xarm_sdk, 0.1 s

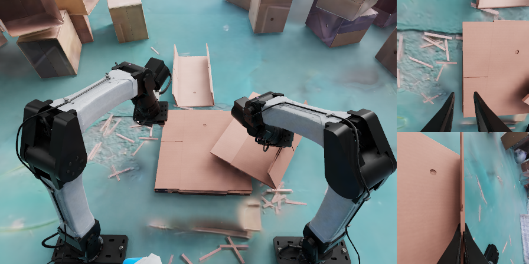R 304 -275 126, 23 -69 -69, -45 -70 55, 5. L 362 149 130, 17 -4 -98, -2 -100 4, 36. Camera -118 2 755, 58 1 -81, 1 -100 0
right.set_servo_cartesian([303.5, -275.4, 125.6, 141.6, -28.2, -12.2])
right.set_gripper_position(47)
left.set_servo_cartesian([362.4, 148.5, 130.2, 177.6, -9.7, -0.7])
left.set_gripper_position(319)

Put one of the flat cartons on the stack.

right.set_servo_cartesian([303.2, -240.5, 125.6, 142.7, -28.0, -8.8])
right.set_gripper_position(0)
left.set_servo_cartesian([362.5, 148.4, 130.2, 177.6, -9.8, -0.7])
left.set_gripper_position(323)
